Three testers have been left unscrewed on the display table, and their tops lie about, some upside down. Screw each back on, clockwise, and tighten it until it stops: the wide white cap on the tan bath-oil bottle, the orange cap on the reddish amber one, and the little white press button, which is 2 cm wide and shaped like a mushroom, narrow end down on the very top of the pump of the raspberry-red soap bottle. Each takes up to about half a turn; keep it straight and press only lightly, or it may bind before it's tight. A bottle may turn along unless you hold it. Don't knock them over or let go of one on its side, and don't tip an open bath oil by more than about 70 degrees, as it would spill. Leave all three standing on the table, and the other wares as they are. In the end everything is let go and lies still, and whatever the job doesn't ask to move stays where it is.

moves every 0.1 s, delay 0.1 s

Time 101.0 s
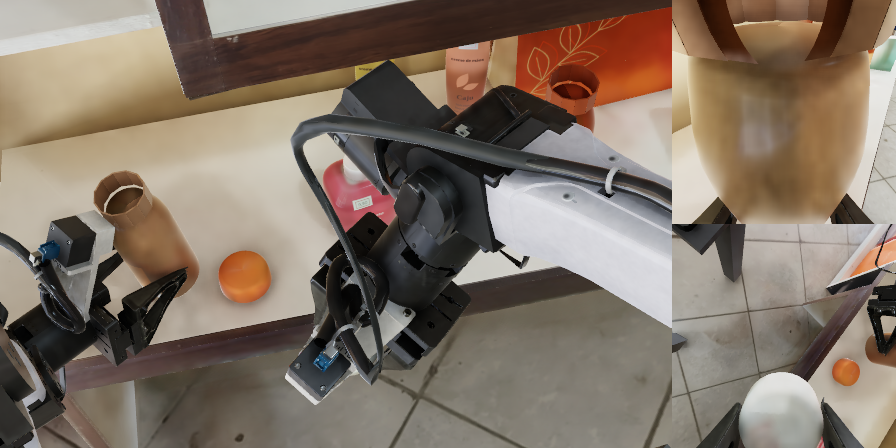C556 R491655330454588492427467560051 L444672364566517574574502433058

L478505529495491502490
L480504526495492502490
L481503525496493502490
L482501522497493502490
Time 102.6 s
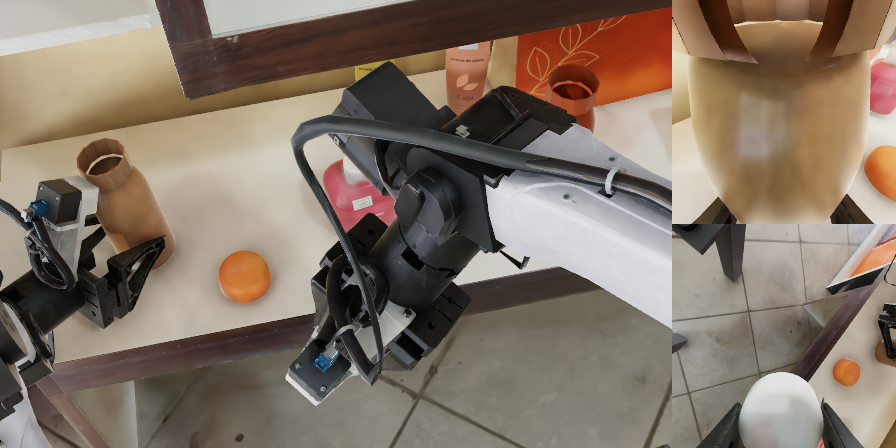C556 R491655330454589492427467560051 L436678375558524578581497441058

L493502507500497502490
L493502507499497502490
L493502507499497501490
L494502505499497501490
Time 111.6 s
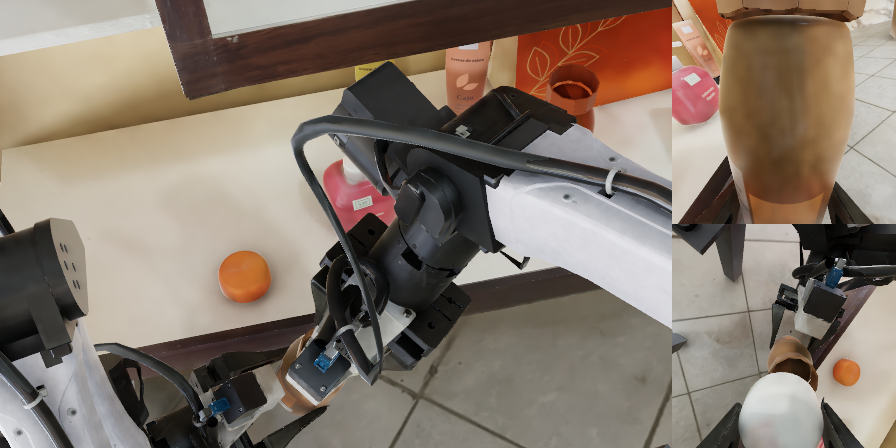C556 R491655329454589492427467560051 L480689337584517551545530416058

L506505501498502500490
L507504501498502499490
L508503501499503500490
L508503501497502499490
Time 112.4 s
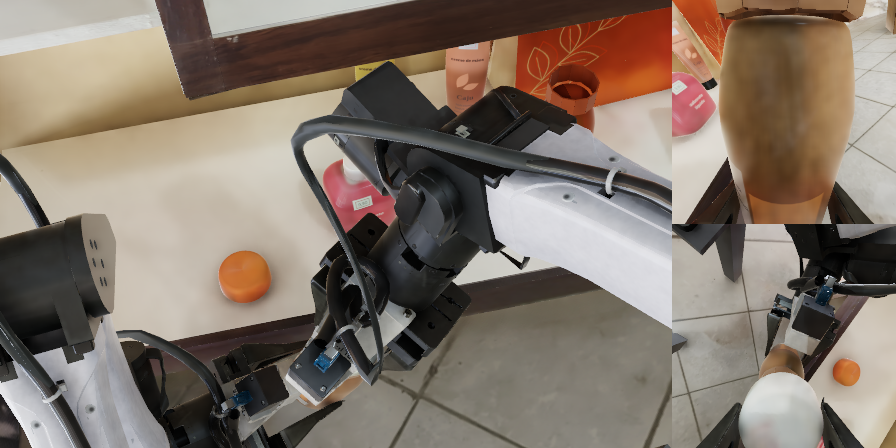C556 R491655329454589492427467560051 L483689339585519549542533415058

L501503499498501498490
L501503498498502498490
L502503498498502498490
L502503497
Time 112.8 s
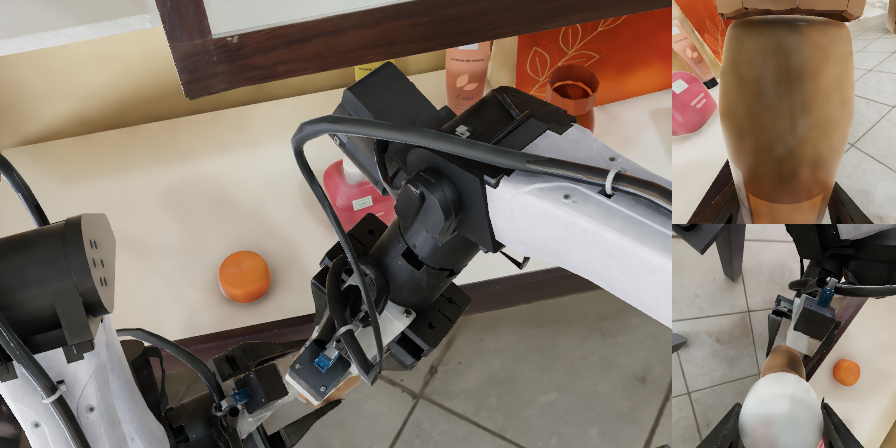C556 R491655329454589492427467560051 L483689339585519549542532415058

L502502497
L502501497
hold
hold
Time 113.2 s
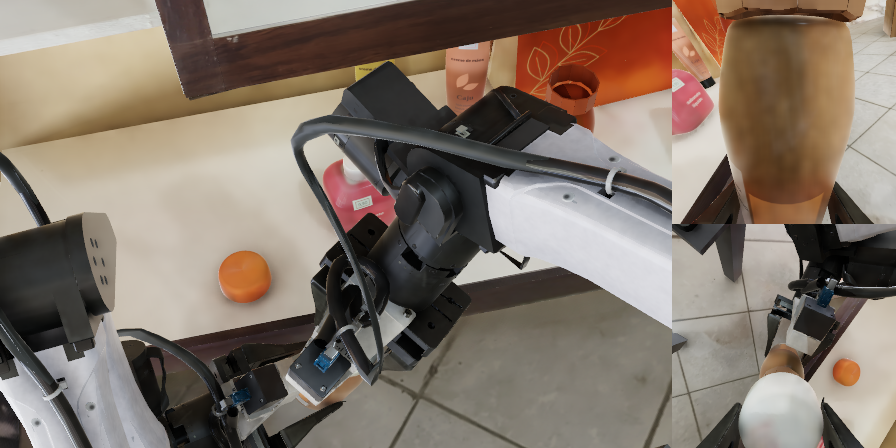C556 R491655329454589492427467560051 L483690339586519548541531414058

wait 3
R502501502
R504503504501501499490
R505504505502501499490
R504505505
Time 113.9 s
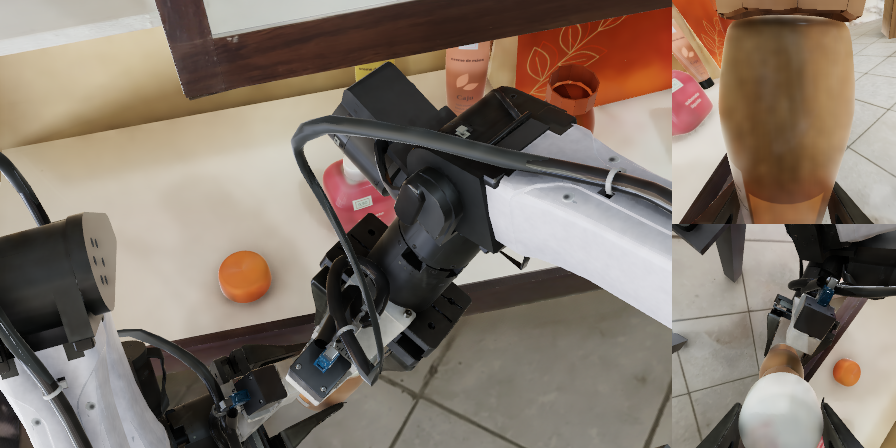C556 R491656329454589492427468560051 L483690338586519548541530414058

R503505506
R503505506
R503505505
R504505505
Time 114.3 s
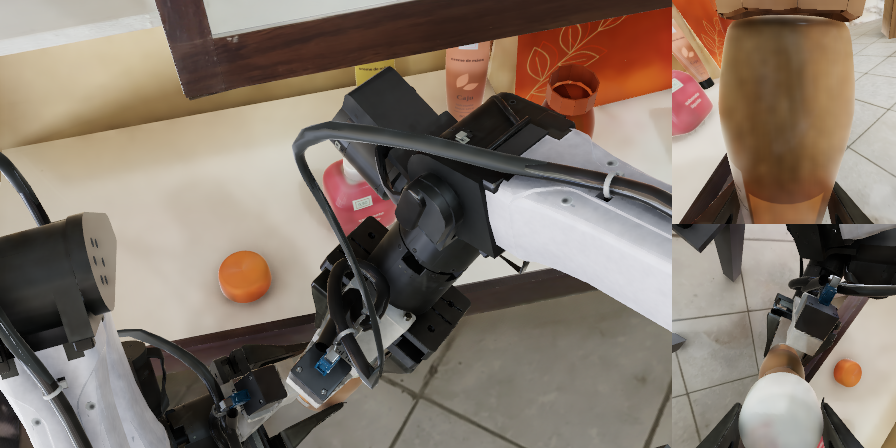C556 R491657330454588492427467559051 L483690338586519548541530414058

R504504505
R504503505
R504502505
R503503505
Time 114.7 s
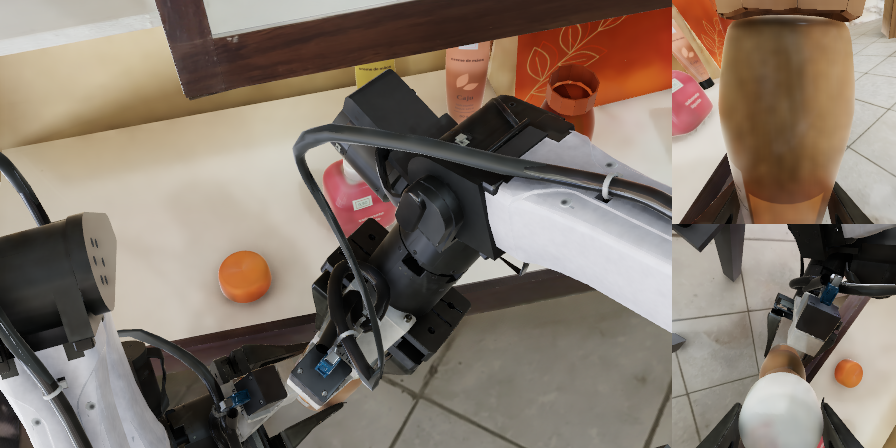C556 R491657330454588492427467560051 L483690338586519548541531414058

R503502504
R502502503
R502502502
hold
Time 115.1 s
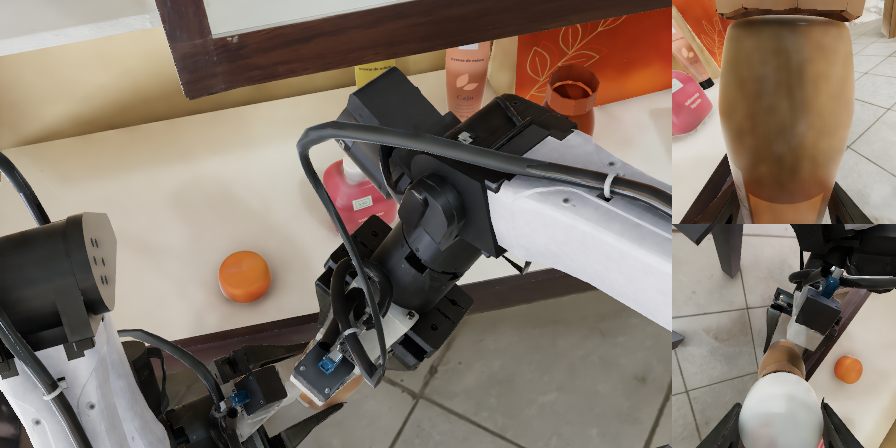C556 R491657331454589494427467559051 L483690338586519548541531414058

hold
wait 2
R499502499
R498503498
R498504499
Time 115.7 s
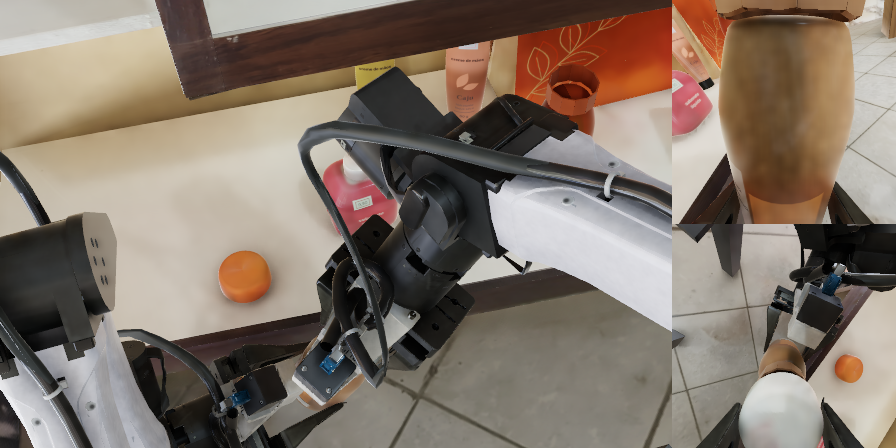C556 R492658331455589494427467559051 L483690338586519548541531414058

R498504498
R498505498
R498505499
R498504499
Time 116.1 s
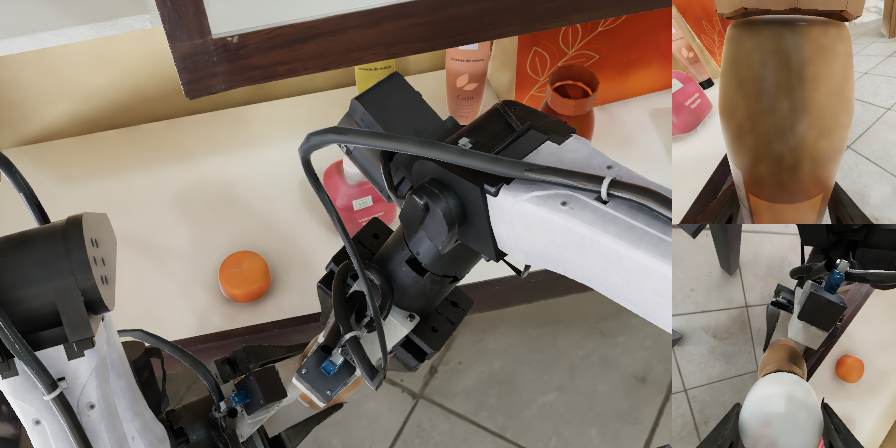C556 R491659331455589495427466559051 L483690338586519548541531414058

R497504499
R497505499
R497506499
R497508499
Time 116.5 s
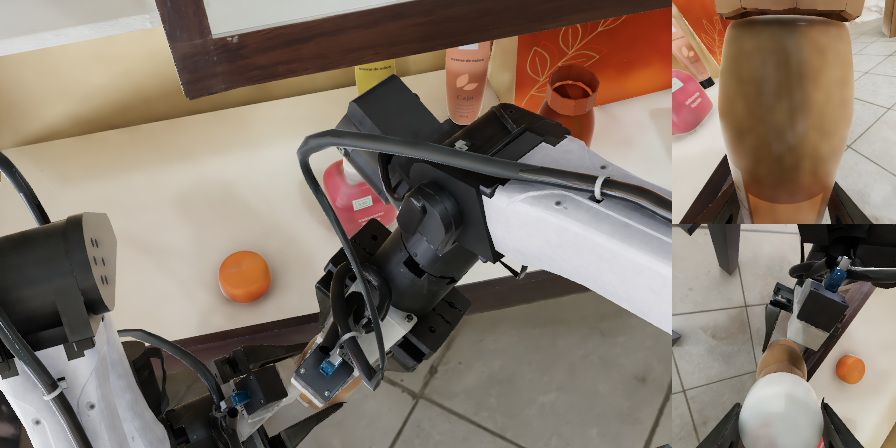C556 R491660332454589495427466559051 L483690339586519548541531414058

R497509500
R497508500
R498507499
R498507500497504500490
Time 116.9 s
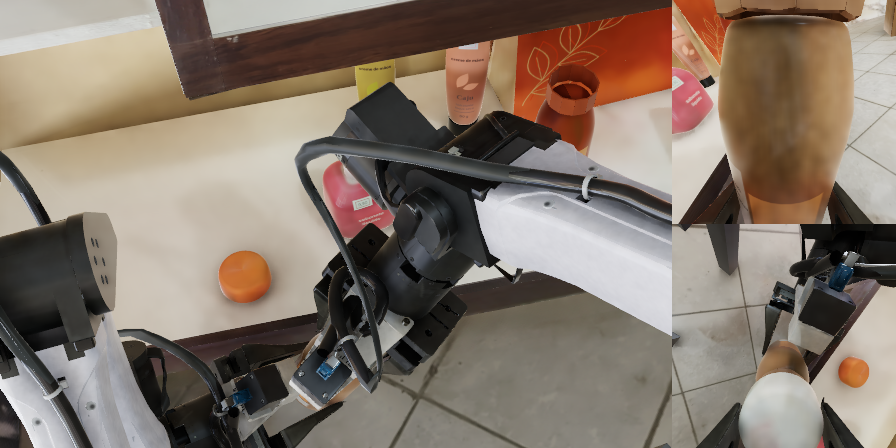C556 R490662332454589494427466559051 L483690339585519548542531414058

R499508501495508501490
R498508501493515502490
R498508501491520503490
R499506499491518503490
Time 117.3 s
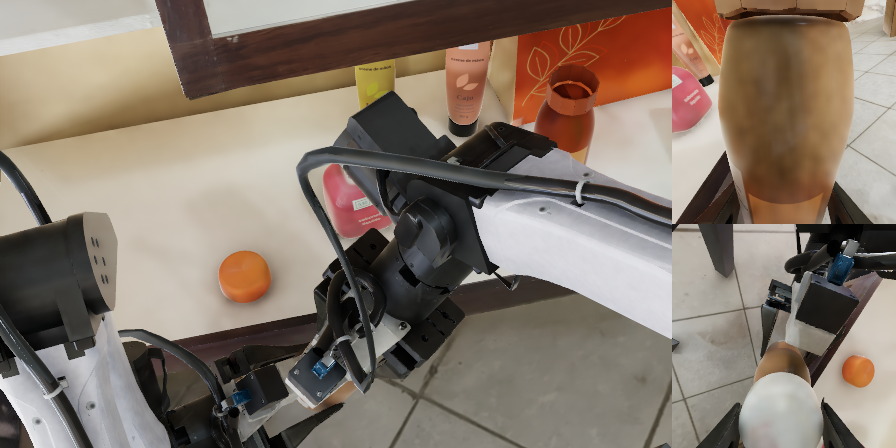C556 R490665333452588495432466565051 L483691339585520549542530414058

R499505497490520503490 L501496498
R499504497490522504490 L502496498
R500503496490525504490 L502496498
R500502496490527504490 L502496498
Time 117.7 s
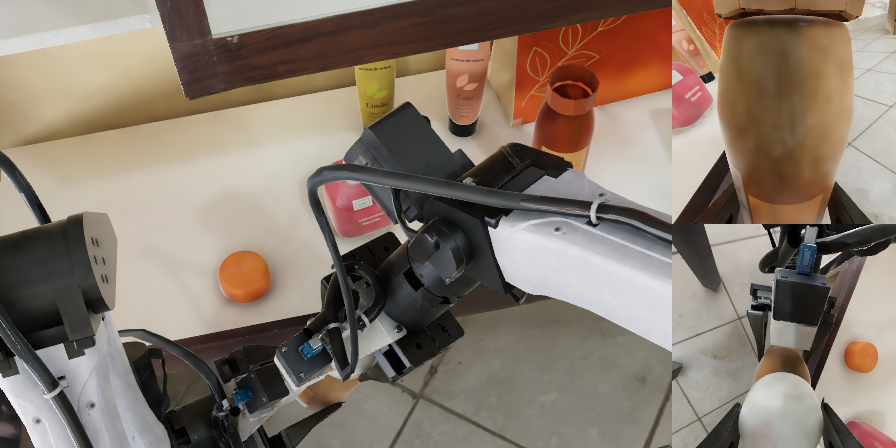C556 R489666334447585500448468579051 L483691339585520549542530414058

R500502497490528504490 L501497499
R501501499490529503490 L500498499
R501501499490529503490
R501501500491530503490
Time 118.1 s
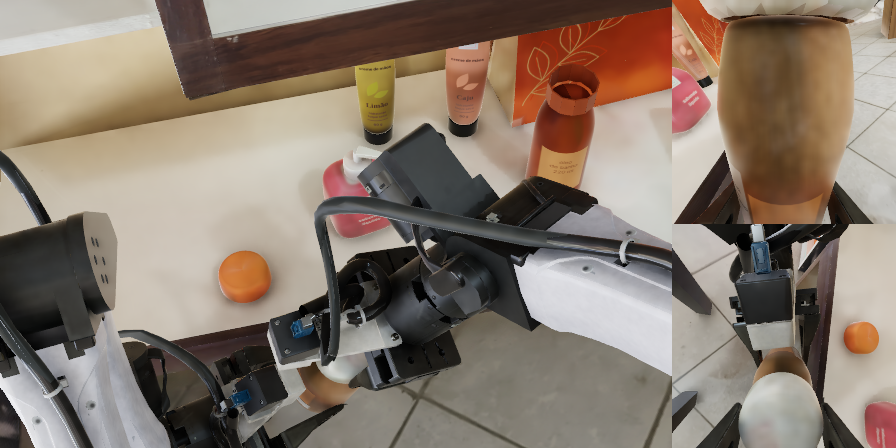C556 R489666333443582507472472592051 L483690338586519547541530414058

R501502500491530504490
R502502500490531504490
R502502501490531504490
R502502501490531504490
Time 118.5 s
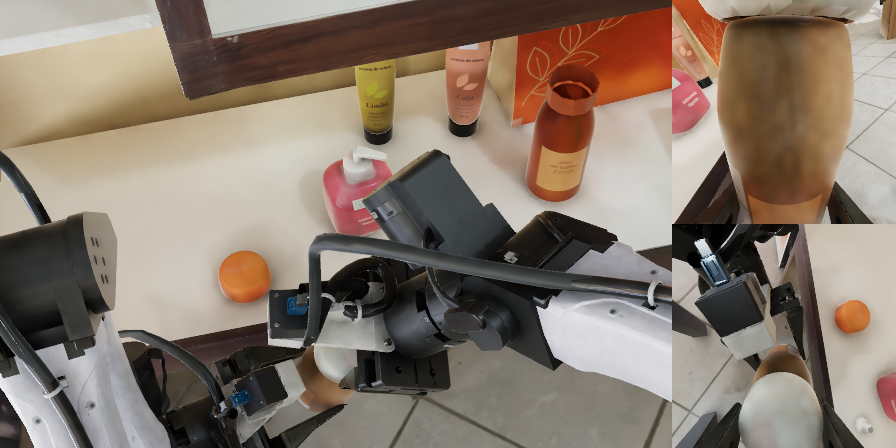C556 R489666333441579517499478598051 L483690338586519547541530414058

R502502501490531504490
R502502501490531504490
R502502501490531505490
R502502502490531505490
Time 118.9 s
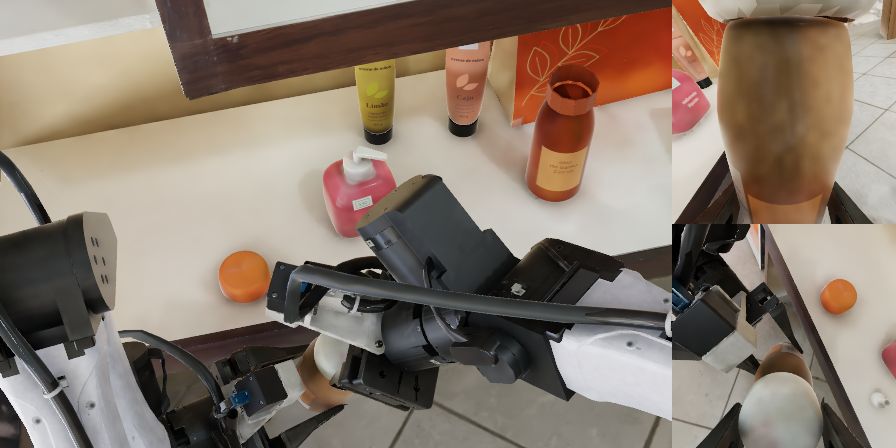C556 R490666333444578527526486596051 L484690338586519547541530414058

R502502501490531506490
R502502501491532506490
R502502501491533506490
R502502502490533507490
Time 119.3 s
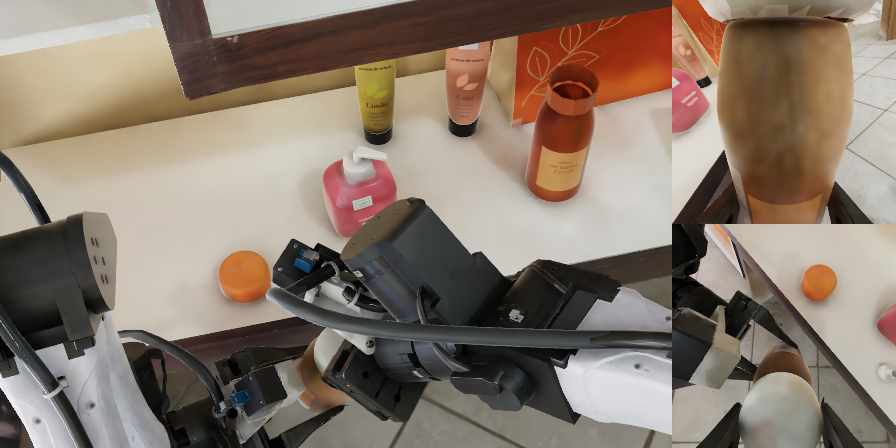C556 R490666333448578536551494586051 L484690338586519547541529413058

R502502502490533507490
R503503501489533507490
R502501501489534508490
R502500501489534508490
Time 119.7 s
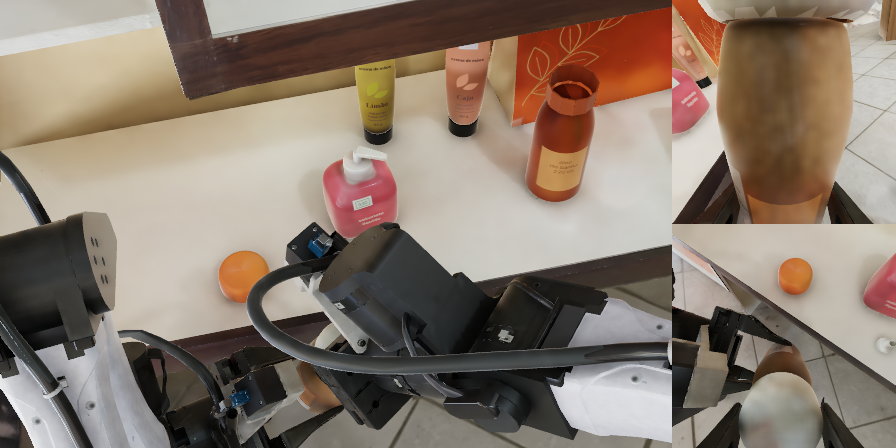C556 R490666333454577544571502570051 L484690338586518547541529413058

R502500501489535508490
R501499501489535509490
R501499501490536510490
R500500500500500500490
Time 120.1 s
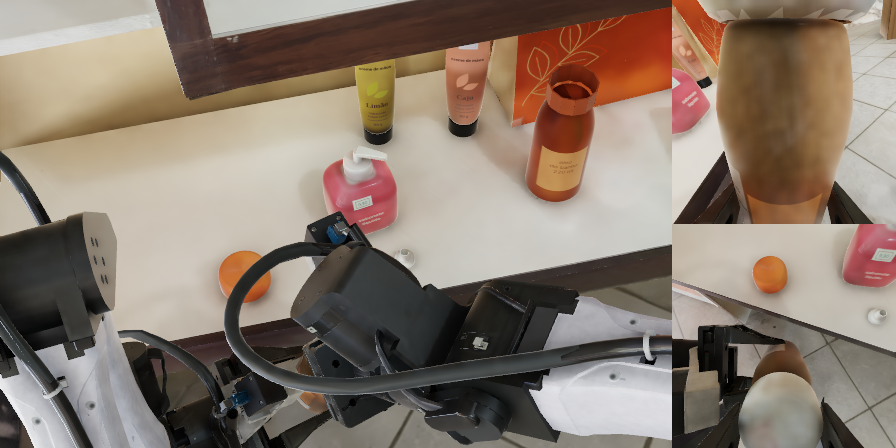C556 R490666333463579550587510548051 L483690338586519547541530414058

R500500500500500500490
R500503498500497498490
R501503497
R501503497
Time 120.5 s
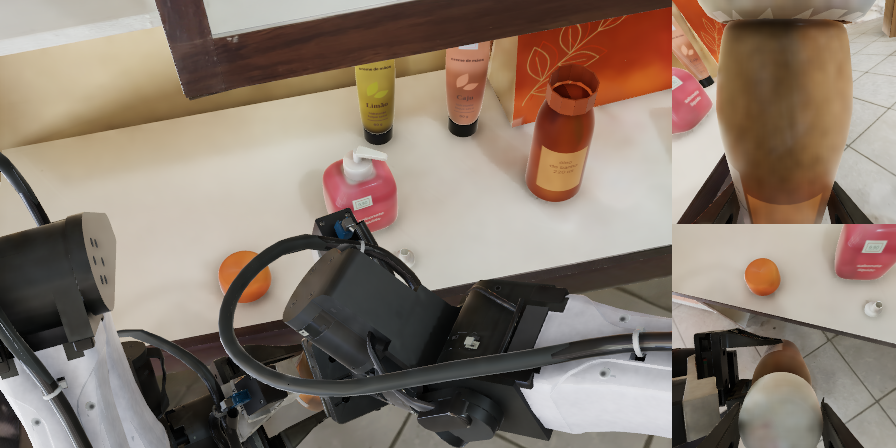C556 R490666334464579550589512544051 L483690339586519548541530414058

R501505498500494497490
R501506498500490495490
R501508498501486494490
R501509497502483493490 L501499499
R501509496503482493490 L502499498
R501508495503481492490 L503498497
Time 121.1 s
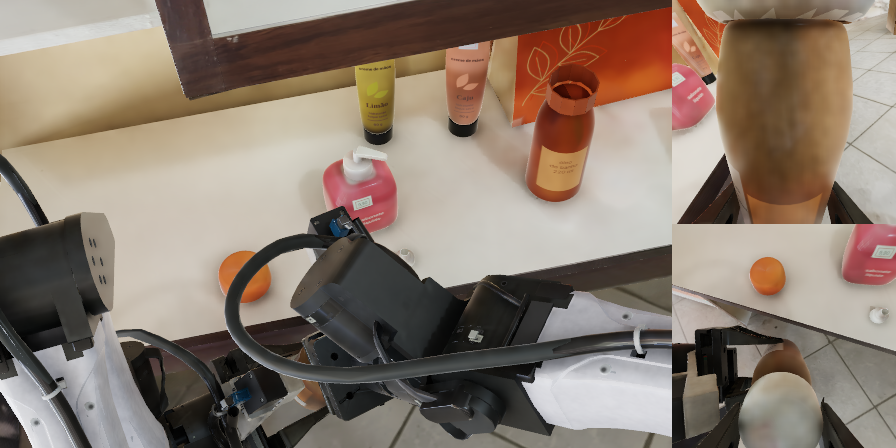C556 R490666334461579548586512550051 L482691339585520549543531415058

R502507495502484493490 L503498497
R501507495502488494490 L503498497
R502508495500496496490 L503498497
R502508495498504498490 L503498497
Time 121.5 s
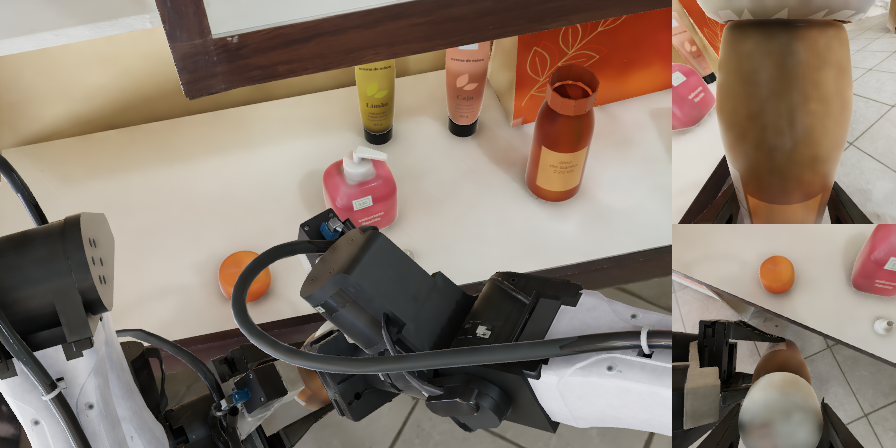C556 R490666334459579546581508558051 L482691339584520550543531415058

R503508495496511499490 L503498497
R503507496494518501490 L503498497
R503505497493522503490 L502499498
R503506498492525504490 L502499498
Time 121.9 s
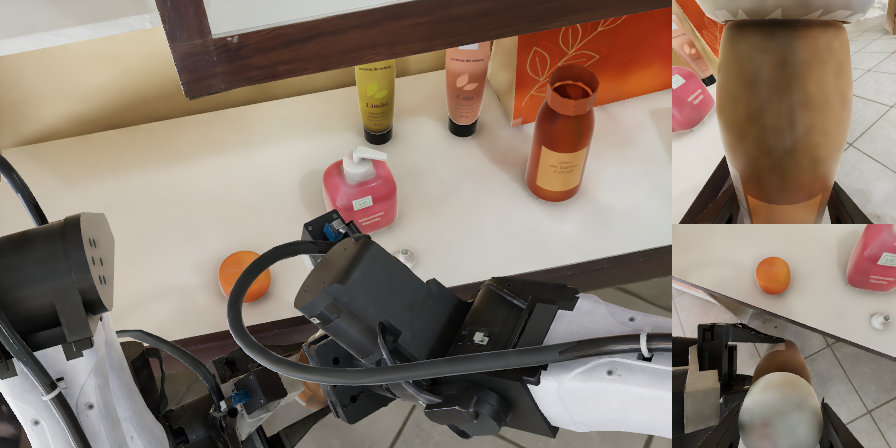C556 R490666334461579548585510552051 L483690339585520549542531415058

R503506499491528504490 L502500499
R503507499490530505490
R500500500500500500490
R500500500500500500490
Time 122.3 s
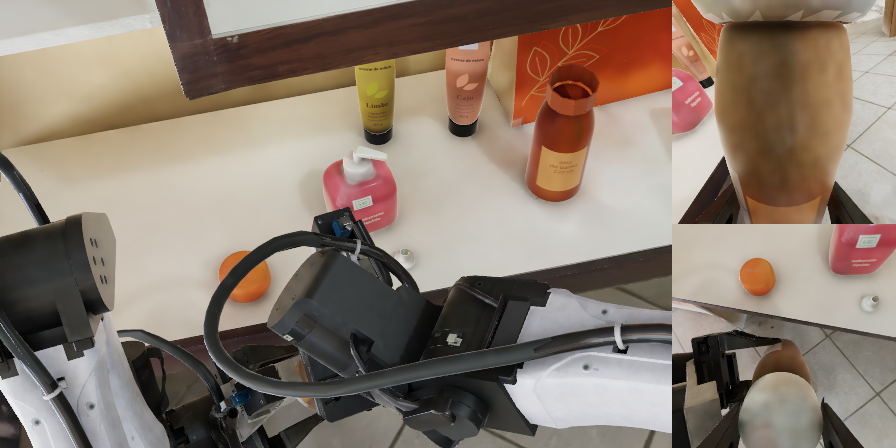C556 R490666333468580551592512538051 L483690339586519548541531414058

R501502499
R501502498
R501502498
R501502498499500499514
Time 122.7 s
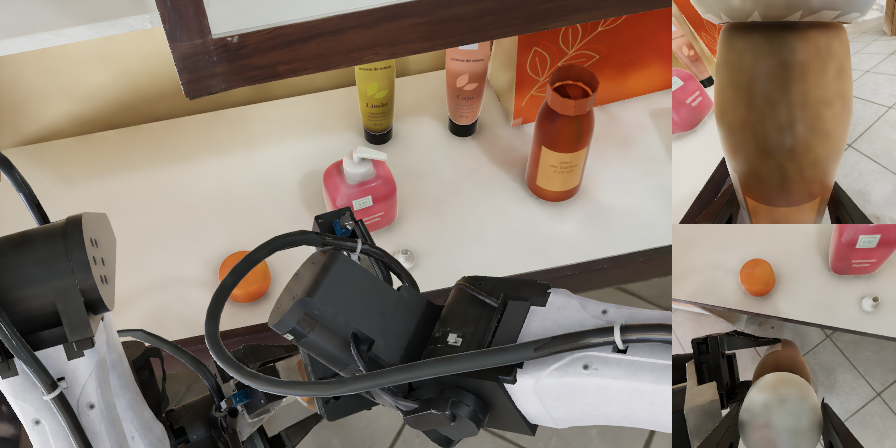C556 R490666334468580551591513538051 L483690339585519548541531414058

R501502498499500499511
R501502498499500499509
R501502499 L494508504496494502490
L492510508496492504490
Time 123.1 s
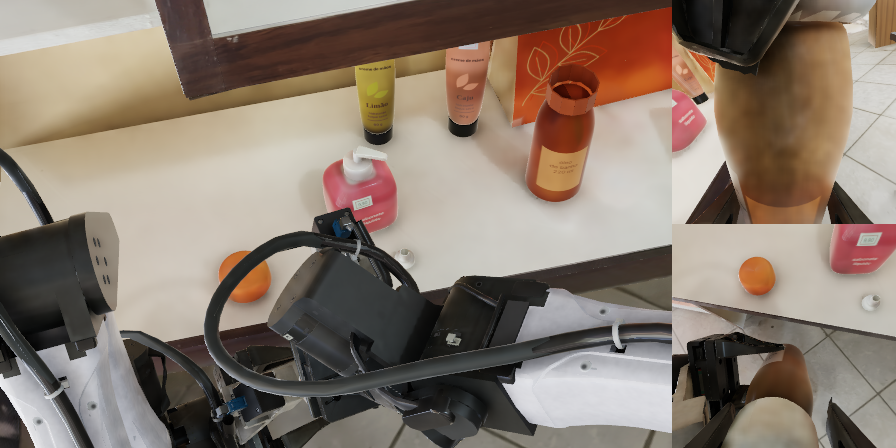C556 R490666333468580550591512538062 L485687337589514542536532413058

L492511508495492504490
R502494498 L492511508495492504490
R503487497 L493509507496493504490
R504472495 L495507505497495503490
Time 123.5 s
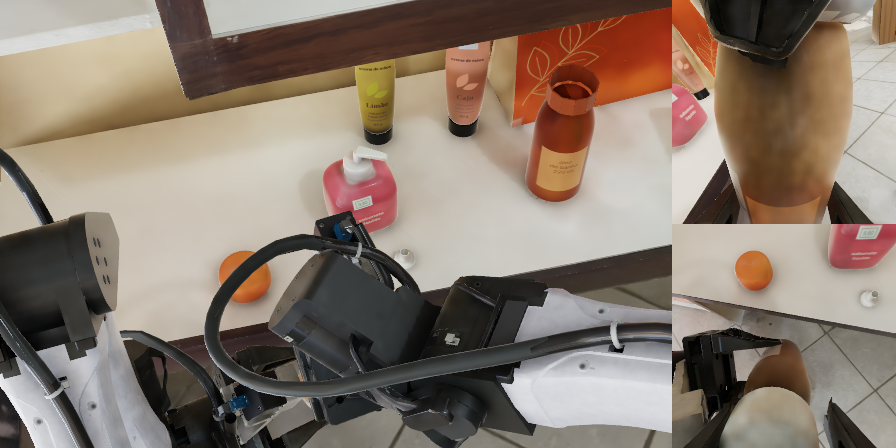C556 R491667333470582549592511538062 L485688337588516545538532413058

R503456496502501503500 L497504504498497502490
R508454510506501507530 L495495499499497500490
R512459525510501510530 L492487496500497498490
R518466531511500509515 L490480494501497496490
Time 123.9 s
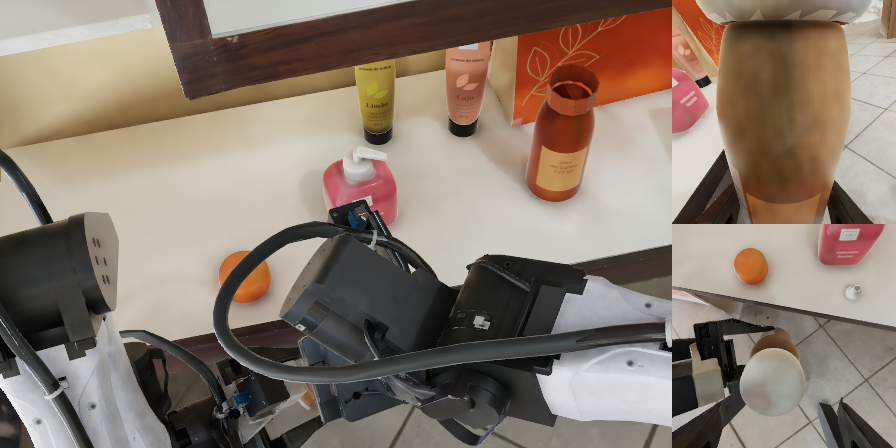C556 R495660332471582548592511537083 L483690338586519548542528414058

R519475529511496506500 L485470496503496494490
R519484527510493504500 L481462497503496491490
R518492522509492503500 L480459498502496490490
R515499520509490502500 L477462504502496491490
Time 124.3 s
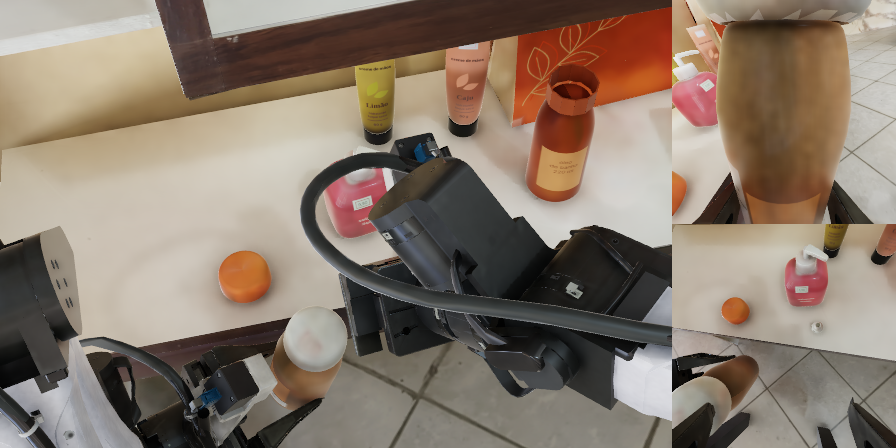C556 R504653342467574558593514534091 L477683337582516555551526418058

R513503519509489503500 L475466509501496491490
R512506518509489503500 L473469514501495492490
R511507516509489503500 L469475520500495492490
R510508515510489503500 L466479524499495493490
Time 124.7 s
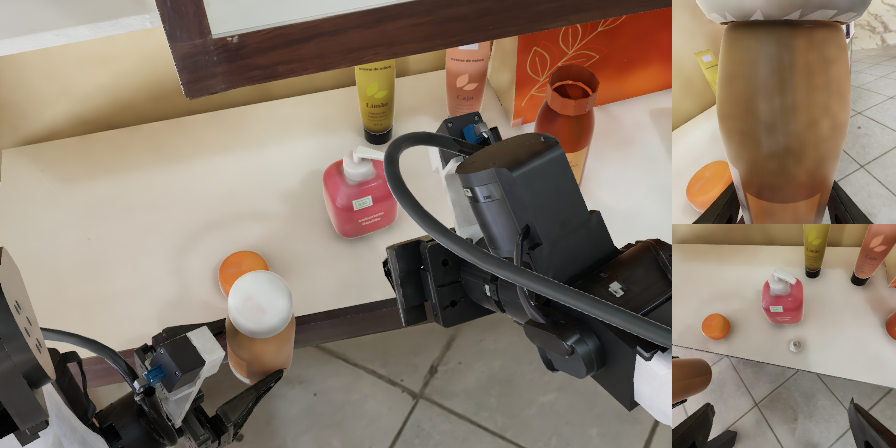C556 R512655350464568564592514537091 L468674340578509562560522423058

R510508514509489503500 L465484525498495493490
R511507513509489503500 L465489526498495494490
R512505514510489503500 L465494527497495493490
R511505513510489503500 L466497528496495493490
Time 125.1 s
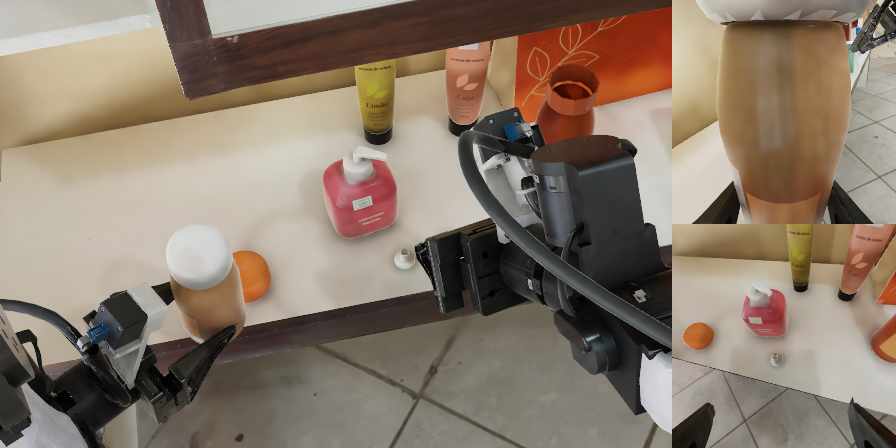C556 R519658357459560569590513542091 L457670349573506568566518428058

R512507512510489503500 L468499530495494493490
R513507512510489503500 L468500533495493494490
R513505511510490503500 L468501535495492495490
R513506510510489504500 L468504538495490496490
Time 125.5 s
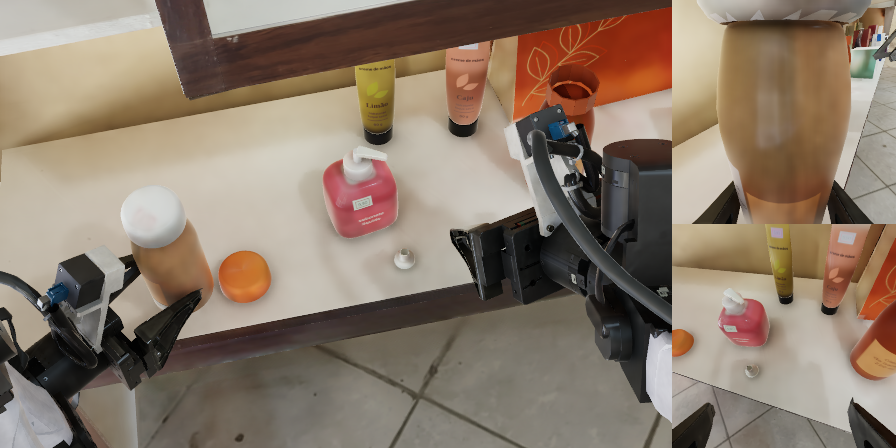C556 R526661363456552573588511546091 L449670358570505571571510430058

R514506509511489504500 L468508540495489496490
R514506508511489504500 L470510540495489497490
R517507509512489505500 L472510539494489497490
R522508511514488505500 L474509538495490498490
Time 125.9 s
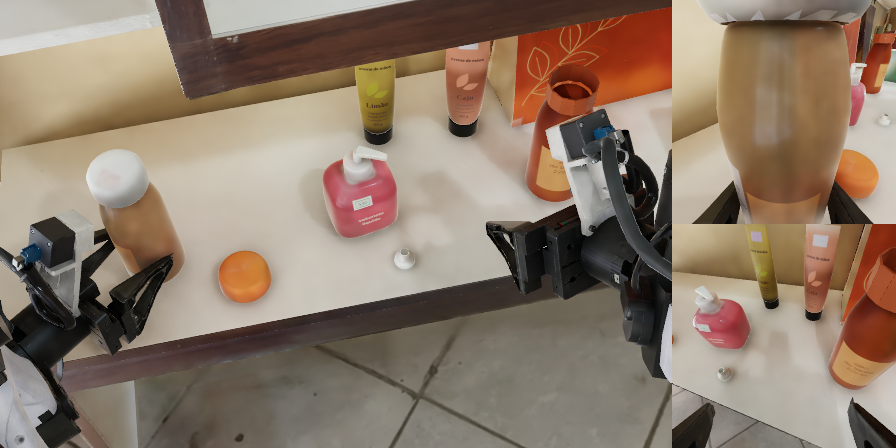C556 R535666368452544576586510550091 L439674369563507578578500437058

R512506504510489504500 L482504529498493500490
R511503505511489504500 L490504518500496501490
R516497512515489504500 L495504511501498501490
R515500510511492503500 L497503509
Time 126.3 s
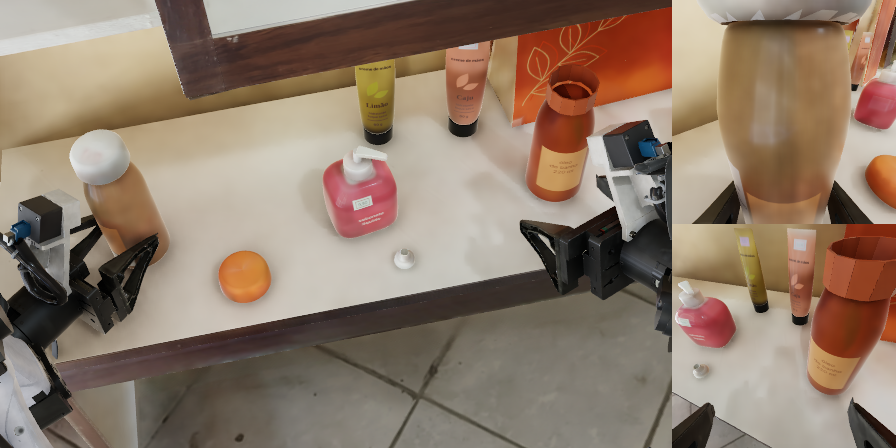C556 R543670371446535577583509555091 L435678375558509581582495443058

R514495512512492503500 L498501509503499502490
R515491514514492502500 L498500508503499502490
R517494514512493502500 L498501508
R514495511510493501500 L498501508
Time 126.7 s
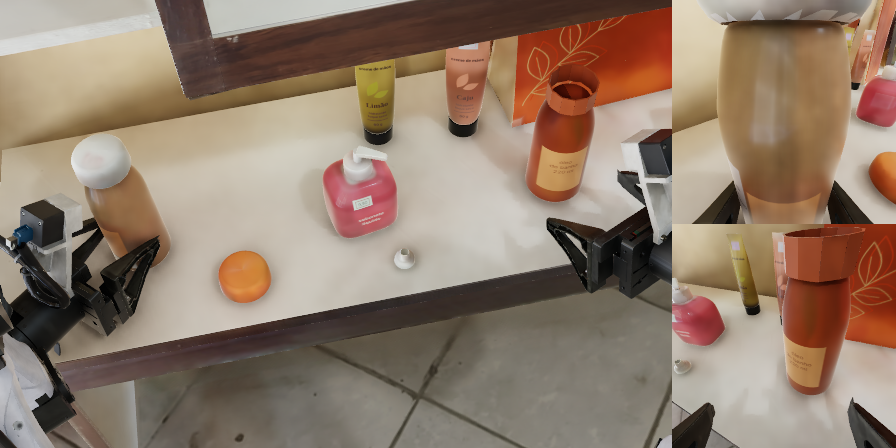C556 R549673374442526577581508558091 L435679375557509581582496443058

R510493509510494500500 L498501508
R509492508510495500500 L498501508
R508494506508495500500 L498502508
R508495506507496500500 L498502508
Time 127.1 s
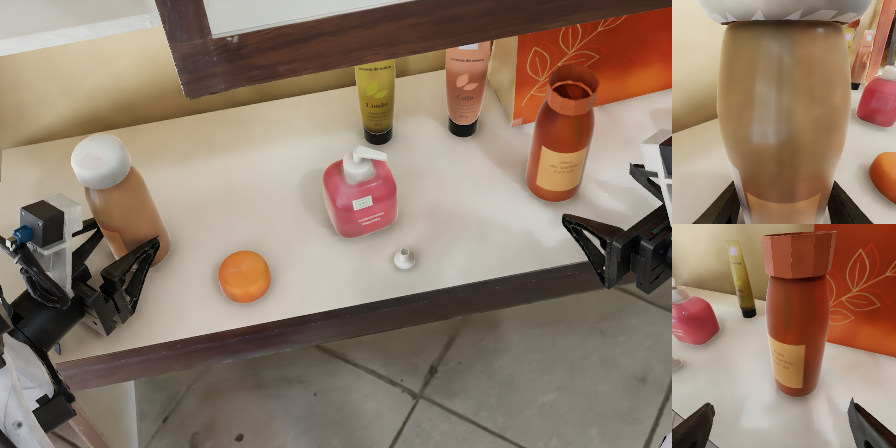C556 R552674376439521576579506561091 L435679375558508581582496443058

R509495506508496500500 L499502506
R509496506507496500500 L499502503
R509496506507496500500 L499502502
R506494505506497499500 L499502501
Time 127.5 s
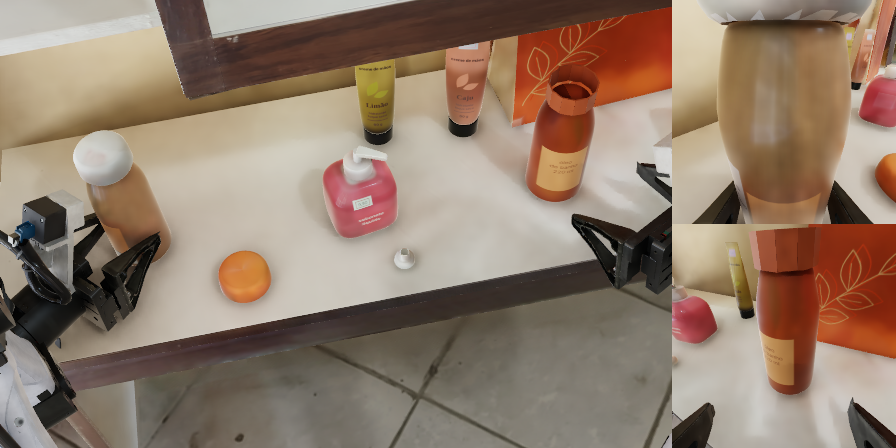C556 R554675377437518576578505563091 L435679377558508581581498442058

R504494503505497499500 L499502501
R503493503505498499500 L499502501
R504493503505498499500 L499502501
R503494503504498499500 L499502501
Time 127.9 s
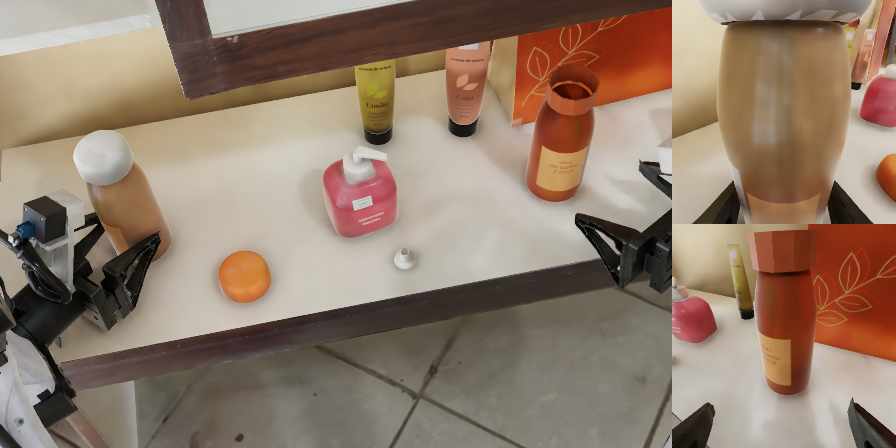C556 R555675378437517576577504564091 L435679377558508581581498442058

R503495503504498499500 L499502500
R502496503503498499500 L499502500
R501498501 L499502500
L499502500
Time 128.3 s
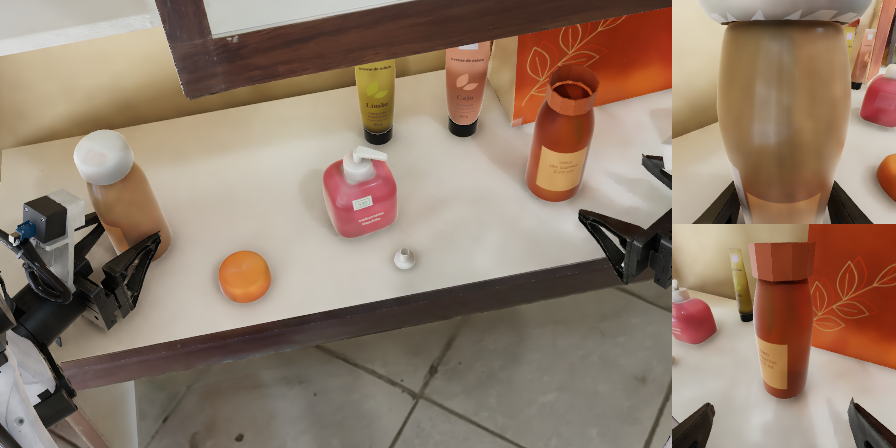C556 R556674378436515575576502565091 L435679377558508581582498442058

L499502500
L499502500
L499502500
L499502500499500500535
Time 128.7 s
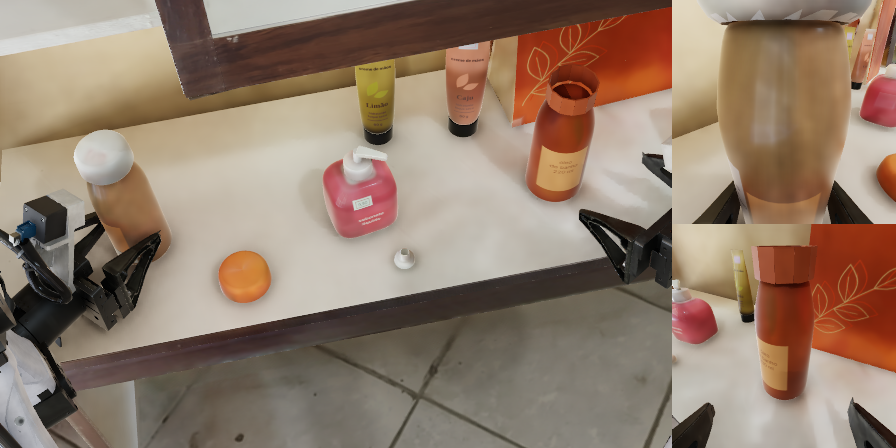C556 R556674378435515575576501565091 L435679377558508581582498442058

L499502500499499500535
L500501500500500501527
L502495499
L502495498501503501500
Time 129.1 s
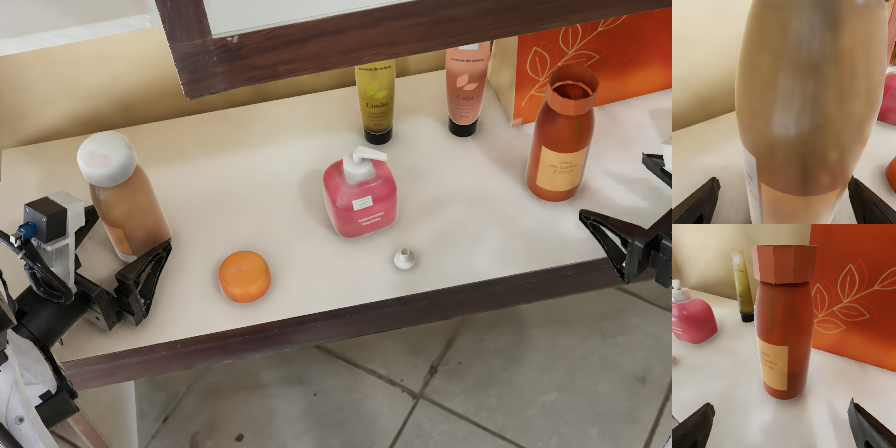C556 R556674378435515575576501565091 L434681378555509583583496445090

L502495498
R496504505500501501500 L498491492499502502500
R492507509501501502500 L494487485496502503500
R484513515498501505500 L489480475494502507500
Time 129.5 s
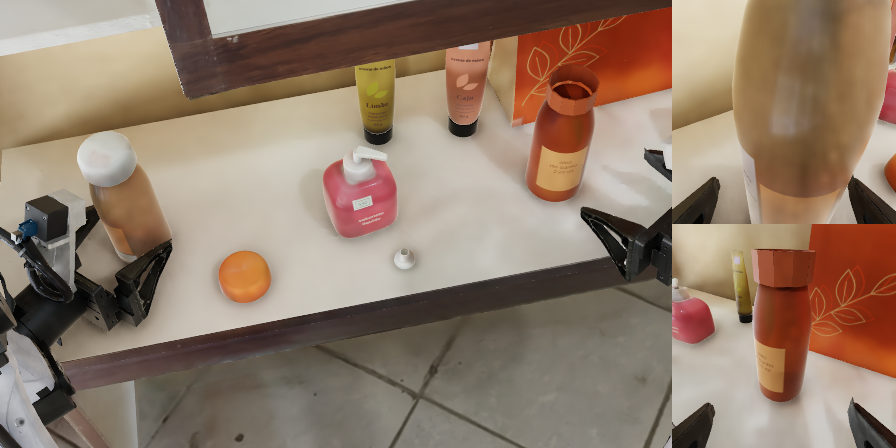C556 R556673379436513576576496565091 L434681377556512582583494444091

R476516519494500507500 L482475467495502512500
R481513515493501507500 L484475475503503516500
R485509517494503505500 L481469480509505522500
R486509519496503504500 L478468479506506521500
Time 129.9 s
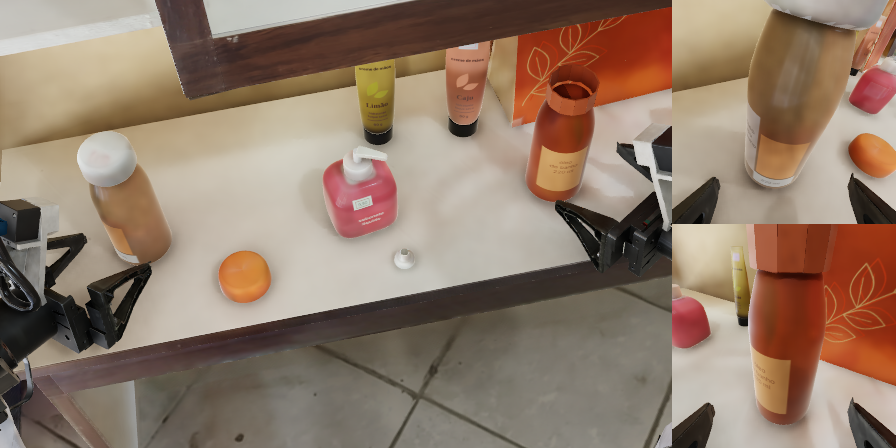C556 R551677384434511574575497567091 L431679368557527577582480446091

R486508517497502503500 L477468482508504521500
R486509516496503503500 L490474492506502525500
R486507516498503503500 L510486494497499522500
R489506513498503502500 L523496490487495517500
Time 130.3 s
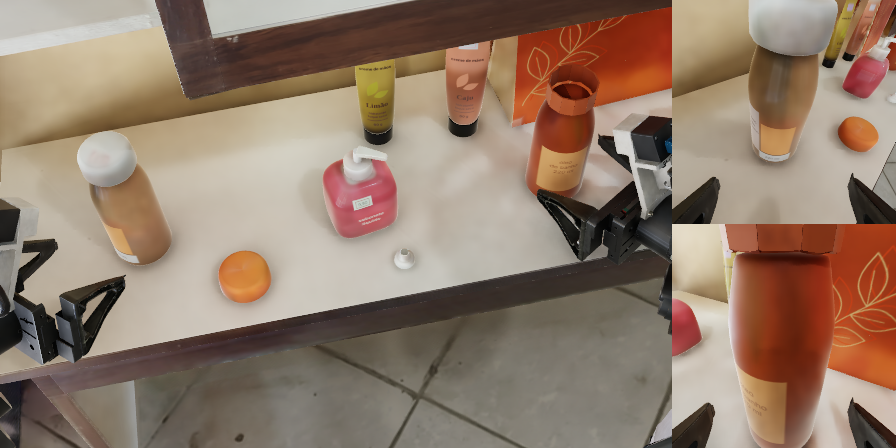C556 R547679389434510575575499566091 L427672362554537575583491445091

R494505507497503503500 L531505486481493513500
R498502504498502502500 L531510485477489510500
R497502503 L530511486476487509500
R497502502 L529510490475486509500
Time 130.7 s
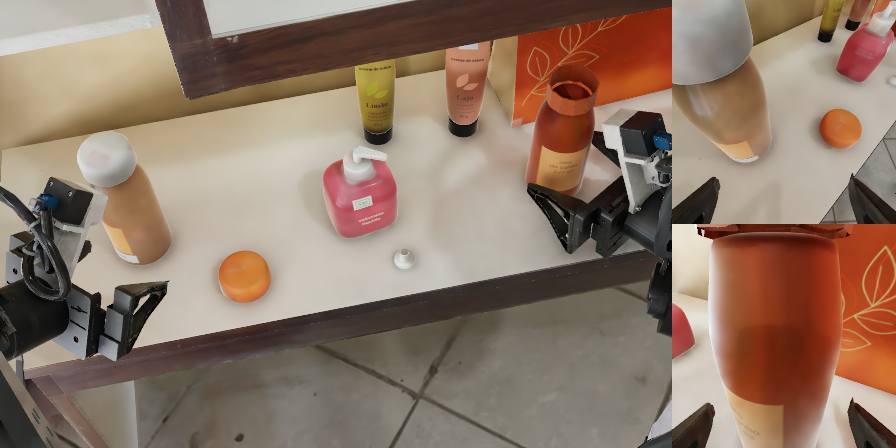C556 R546680391435509575575500566091 L439671359545557569585496447091

R496501501 L528510494475485510500
R497501501 L527509500477484511500
R497501500 L523505505480484511500
L511498510486485510500
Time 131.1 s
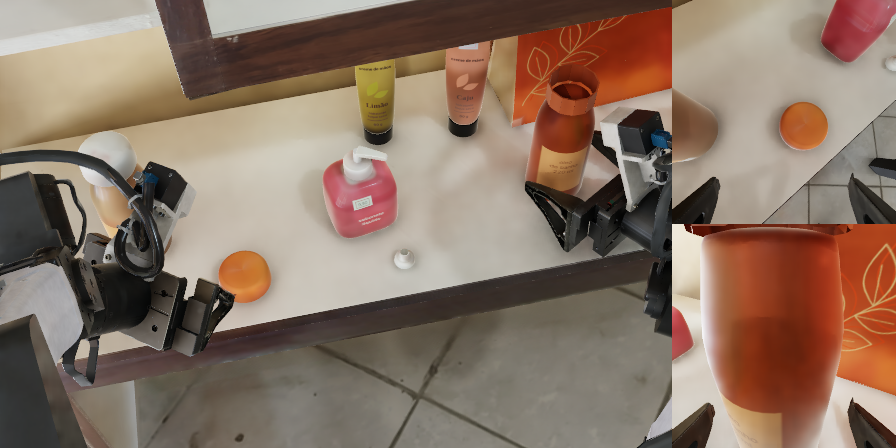C556 R545680392435509575576501565091 L453676356534578552588492454091

L505494515491485510500
L504496515492487508500
L506500512491489507500
L504500511492490506500
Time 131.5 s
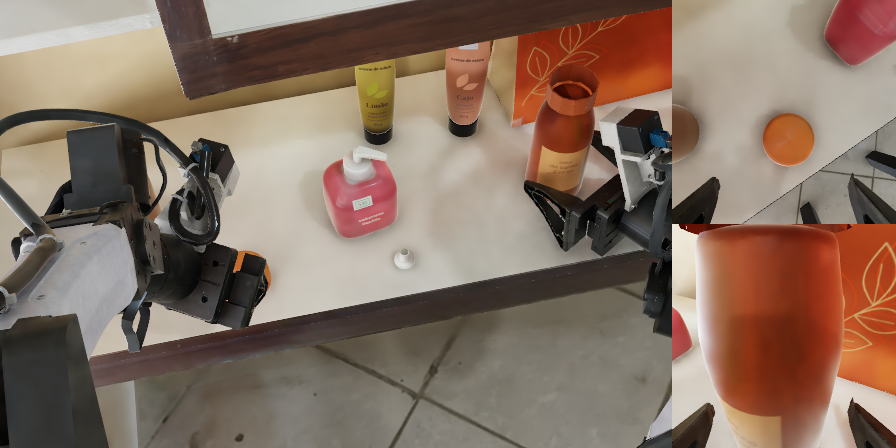C556 R545680392435509576576501565091 L459675359522587543592496462091

L502498511495491505500
L499497510498493503500
L499498509498494503500
L500498510497495503500
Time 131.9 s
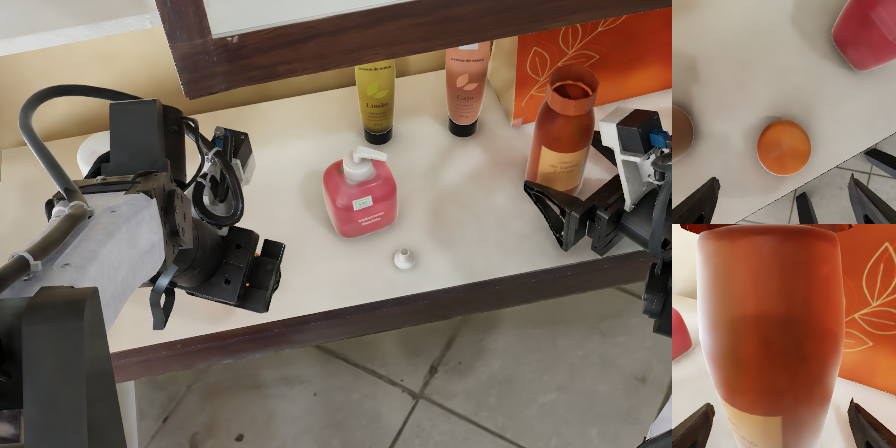C556 R545680392435509576576501565091 L461676361515591538595498468091

L502498511496495503500
L502498512496495503500
L501498511498495503500
L499498509500496502500
